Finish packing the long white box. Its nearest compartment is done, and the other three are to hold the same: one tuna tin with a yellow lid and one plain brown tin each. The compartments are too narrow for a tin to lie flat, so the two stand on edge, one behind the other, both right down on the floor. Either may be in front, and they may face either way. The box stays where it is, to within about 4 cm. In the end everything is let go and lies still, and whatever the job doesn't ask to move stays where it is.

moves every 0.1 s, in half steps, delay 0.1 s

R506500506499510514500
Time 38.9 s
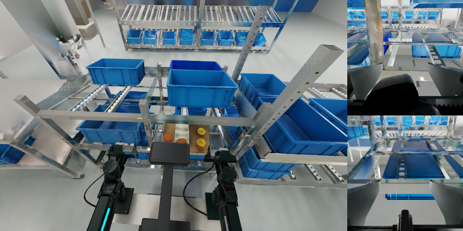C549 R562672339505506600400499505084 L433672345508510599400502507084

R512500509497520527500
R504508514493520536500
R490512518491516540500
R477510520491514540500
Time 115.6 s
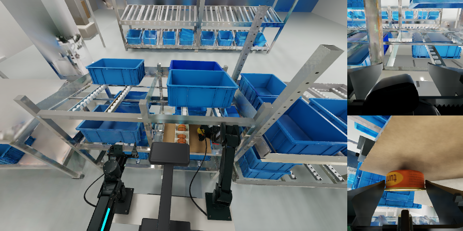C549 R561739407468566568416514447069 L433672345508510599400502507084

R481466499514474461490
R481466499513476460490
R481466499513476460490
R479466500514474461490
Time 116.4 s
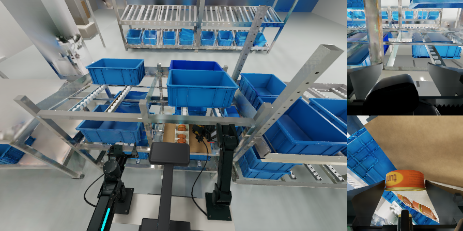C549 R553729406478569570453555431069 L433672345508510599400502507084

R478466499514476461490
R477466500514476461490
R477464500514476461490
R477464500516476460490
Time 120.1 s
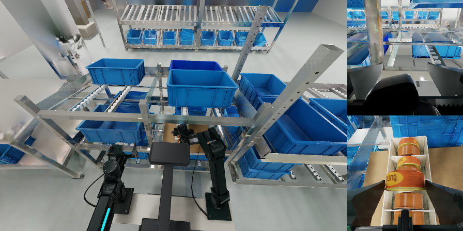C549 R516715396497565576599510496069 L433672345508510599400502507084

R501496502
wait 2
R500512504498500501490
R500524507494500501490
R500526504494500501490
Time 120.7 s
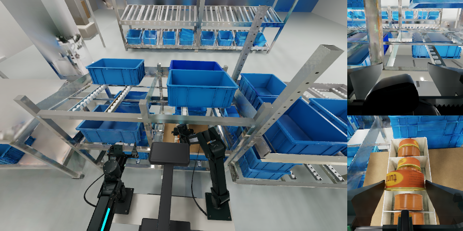C549 R516716397497565576599510496069 L433672345508510599400502507084

R504520495
R501512490
R502512487
R501512486
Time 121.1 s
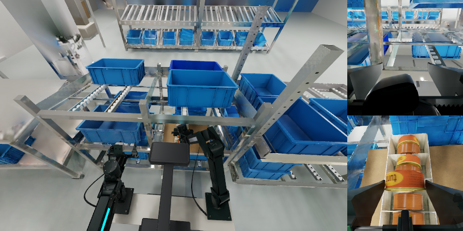C549 R516718397497566575599509496069 L433672345508510599400502507084

R499512494494500501490
R499516498489500502490
R498520501485500502490
R501526502483500503490
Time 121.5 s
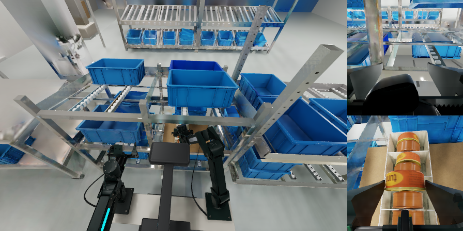C549 R516719396497568573599509496069 L433672345508510599400502507084

R504526502483500503490
R503520498489500502490
R504512495494500501490
R501510495
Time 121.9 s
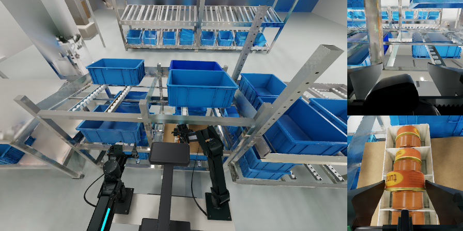C549 R516722397496573569599509495069 L433672345508510599400502507084

R502510496
R502508496
R502508496
R502508496
R501506497
R501504497
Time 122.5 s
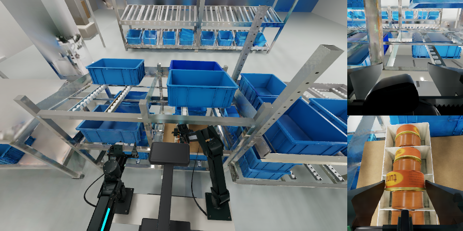C549 R516722397496573568599510495069 L433672345508510599400502507084

R501504497
R499502498
hold
R500518504486500499490
R500534512470500501490
R502534508478500501490
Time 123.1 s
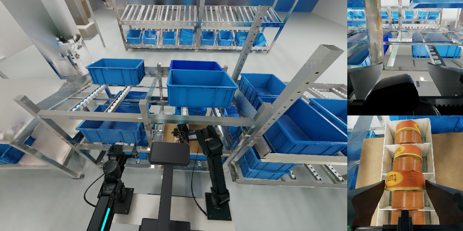C549 R516725398496577563599510495069 L433672345508510599400502507084

R503526498491502501490
R499514498497500499514
R498502501500500500509
R498498501500500500505
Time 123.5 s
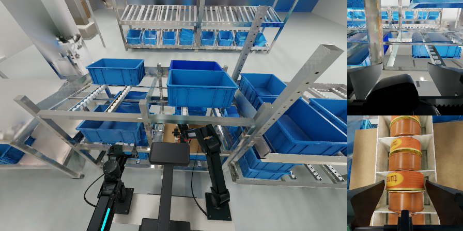C549 R517729398496582558599510493075 L433672345508510599400502507084

hold
hold
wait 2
R498480469
R494458439
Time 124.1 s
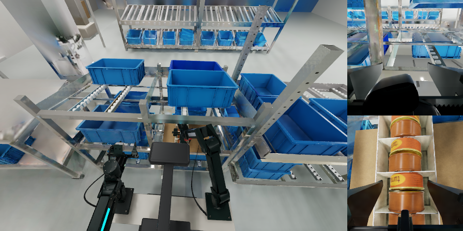C549 R517728397496582558599510493077 L433672345508510599400502507084

R519460438506496499507
R546476452511494498507
R545492474511496498500
R547494486506498499500
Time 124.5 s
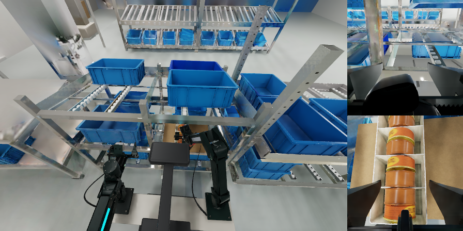C549 R521723386495580560599510495083 L433672345508510599400502507084

R555496487501498502500
R572500484
R552500486499500498500
R541500487
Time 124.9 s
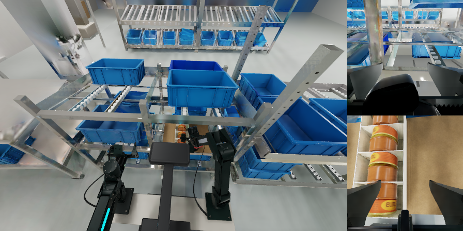C549 R532723383495580560599510494083 L433672345508510599400502507084

R537498488500498500500
R538500489
R530498492499498498500
R524498493
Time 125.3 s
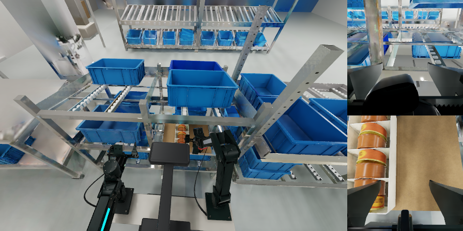C549 R539723381496581559599510493083 L433672345508510599400502507084

R521498492
R518502492498500501500
R516500495
R516498495
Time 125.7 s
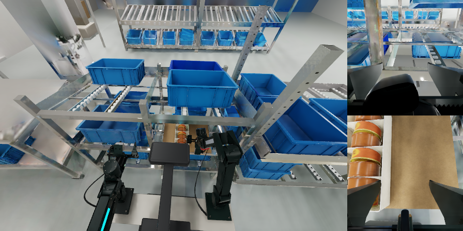C549 R543723380496581558599510493083 L433672345508510599400502507084

R517500493
R513500495
R506498499
hold
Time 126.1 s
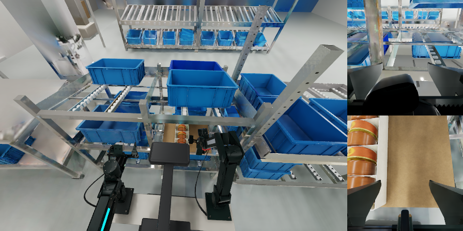C549 R545724379496582558599511493083 L433672345508510599400502507084

hold
hold
hold
hold
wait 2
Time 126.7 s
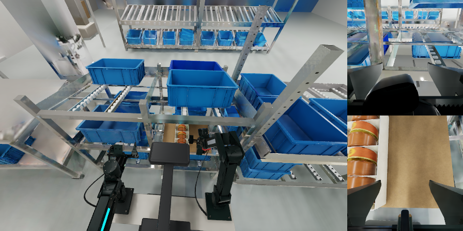C549 R545723379495581558599510493083 L433672345508510599400502507084

hold
hold
hold
hold
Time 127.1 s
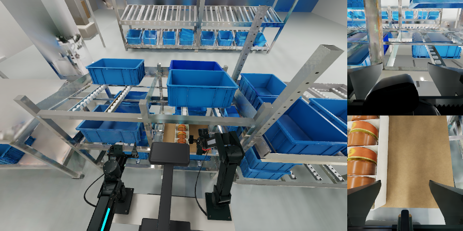C549 R545723379495581558599510494083 L433672345508510599400502507084

hold
hold
hold
hold
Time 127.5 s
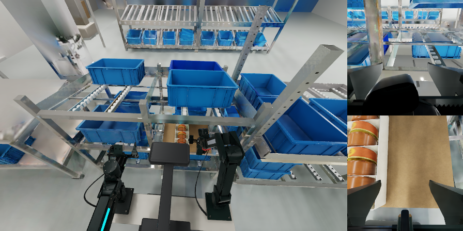C549 R545723379495581558599510494083 L433672345508510599400502507084

hold
hold
hold
hold
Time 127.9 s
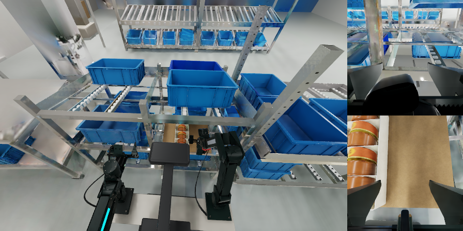C549 R545723379495581558599510494083 L433672345508510599400502507084

done
